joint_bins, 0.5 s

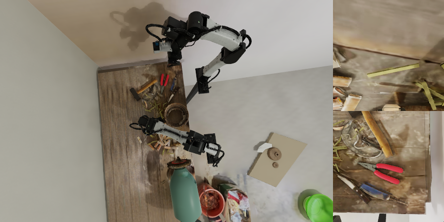R joints -12 78 97 -85 -6 -12, 272 -299 303, 43 1 -90, 3 -100 0, 94. L joints -27 130 104 -73 9 -40, 344 58 35, -21 -6 -98, 24 -97 1, 14. Camera 313 93 960, -1 -14 -99, -100 9 0

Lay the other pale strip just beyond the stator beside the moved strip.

128 128 128 128 128 128 255 128 127 129 129 128 128 24
